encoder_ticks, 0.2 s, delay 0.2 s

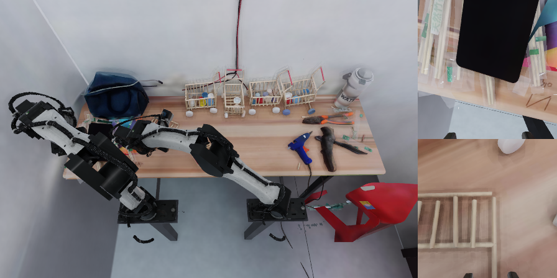R joints 68 144 125 -71 43 95, 286 177 47, 63 -26 -73, -43 -90 -5, 24. L joints 54 84 73 -70 7 38, 183 444 149, 18 4 -98, 26 -97 1, 47. Camera -193 18 894, 48 -1 -88, -1 -100 0
2823,3691,3470,1237,2536,3131,24,2658,3007,2875,1252,2129,2482,47

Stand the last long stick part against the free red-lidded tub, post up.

2810,3733,3485,1240,2532,3114,26,2658,3007,2875,1252,2129,2482,48
